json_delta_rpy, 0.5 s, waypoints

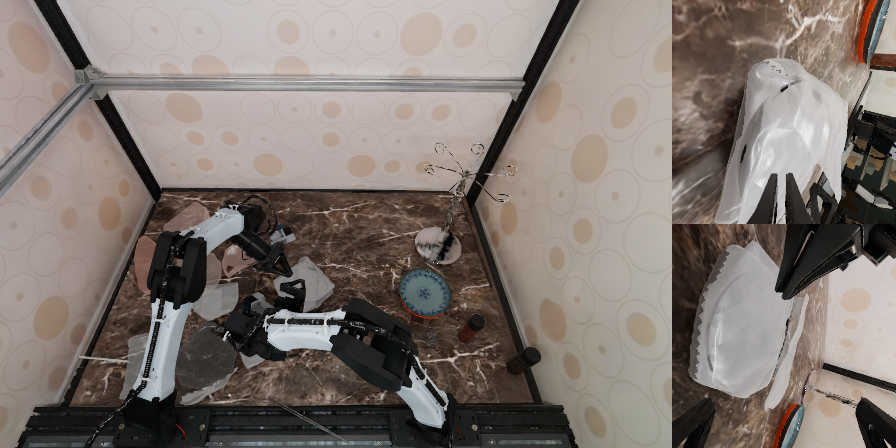R 282 18 88, 84 -27 -48, 46 -14 88, 98. L 383 59 47, -32 -71 -62, -26 -57 78, 9. Camera -114 -64 893, 63 -2 -78, 0 -100 2

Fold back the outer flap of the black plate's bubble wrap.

{"right": {"position": {"x": 24.4, "y": -8.2, "z": 0.5}, "rotation": {"roll": 0.1, "pitch": -0.4, "yaw": -0.3}, "grip": 0.99}, "left": {"position": {"x": 0.2, "y": 2.6, "z": -6.8}, "rotation": {"roll": 1.5, "pitch": -0.4, "yaw": 0.0}}}
